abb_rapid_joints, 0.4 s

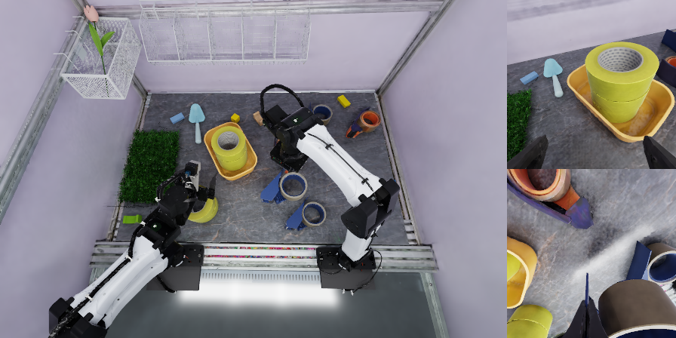R joints 37 111 110 -90 0 73, 283 -86 176, -1 0 -100, -59 -81 1, 3. L joints -30 39 16 -1 -16 -1, 267 202 154, 90 -20 -38, -25 -96 -8, 92. Camera 0 0 851, 38 3 -93, 2 -100 -3
T_ROB_R: MoveAbsJ [37.4,110.8,109.7,-89.7,0.2,72.8], vmax, fine, tool0;
T_ROB_R: g_MoveTo 2.7;
T_ROB_L: MoveAbsJ [-29.6,38.6,16.4,-0.8,-16.2,-1.3], vmax, fine, tool0;
T_ROB_L: g_MoveTo 91.8;

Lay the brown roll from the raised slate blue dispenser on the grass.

T_ROB_R: MoveAbsJ [33.9,109.5,113.3,-90.2,2.6,80.8], vmax, fine, tool0;
T_ROB_R: g_MoveTo 0.0;
T_ROB_L: MoveAbsJ [-44.8,39.8,22.5,-8.7,-23.5,-5.1], vmax, fine, tool0;
